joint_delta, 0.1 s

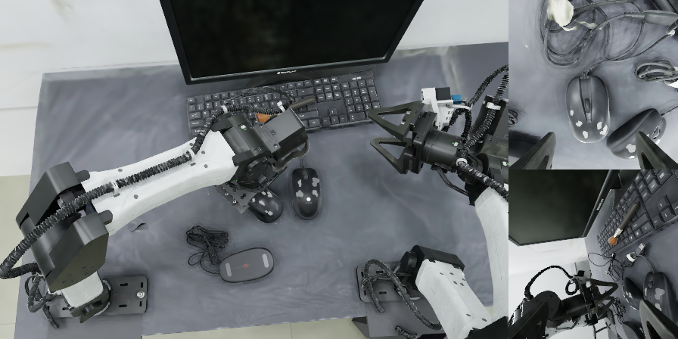R joints -17 57 36 -31 -64 41, 254 -230 187, 52 77 -36, -21 -29 -93, 83. L joints -59 109 84 -60 0 -102, 194 -12 73, 4 -8 -100, 68 -73 9, 75. Camera -16 -2 821, 31 -1 -95, -5 -100 0

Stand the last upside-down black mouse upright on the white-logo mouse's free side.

R500500500500500500501 L491467508465508630501
